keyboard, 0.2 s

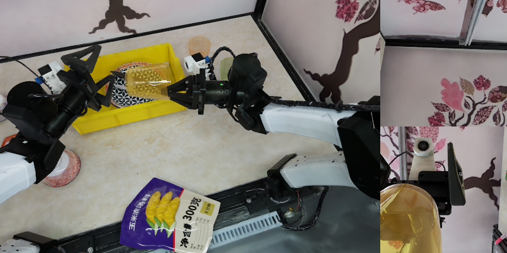R -54 473 365, -100 -1 0, -1 100 1, 4. L -201 430 407, 44 -2 90, -3 -100 -1, 91. Camera 711, 0 87 50, 100 0 0

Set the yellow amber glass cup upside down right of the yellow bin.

R> f4 w1 k1 l1 x4 L> d23 s9 e3
